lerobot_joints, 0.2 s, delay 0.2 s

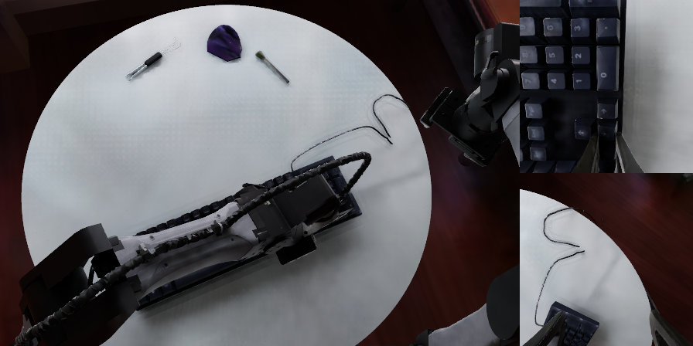R joints -6 99 92 -70 3 33, 363 -360 180, 22 -8 -97, -63 -77 -8, 78. L joints -61 121 89 -36 0 7, 235 -113 49, 18 -32 -93, -92 -38 -5, 17. Camera 21 0 868, 37 -6 -93, -2 -100 5
{"right_j1.pos": -6.5, "right_j2.pos": 99.0, "right_j3.pos": 91.6, "right_j4.pos": -69.6, "right_j5.pos": 3.1, "right_j6.pos": 33.2, "right_grip.pos": 83, "left_j1.pos": -61.0, "left_j2.pos": 120.9, "left_j3.pos": 88.7, "left_j4.pos": -36.3, "left_j5.pos": 0.1, "left_j6.pos": 7.2, "left_grip.pos": 18}

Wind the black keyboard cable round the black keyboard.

{"right_j1.pos": -5.9, "right_j2.pos": 109.7, "right_j3.pos": 97.3, "right_j4.pos": -68.4, "right_j5.pos": 3.9, "right_j6.pos": 48.8, "right_grip.pos": 74, "left_j1.pos": -53.4, "left_j2.pos": 106.7, "left_j3.pos": 75.6, "left_j4.pos": -31.5, "left_j5.pos": 5.5, "left_j6.pos": 18.8, "left_grip.pos": 0}
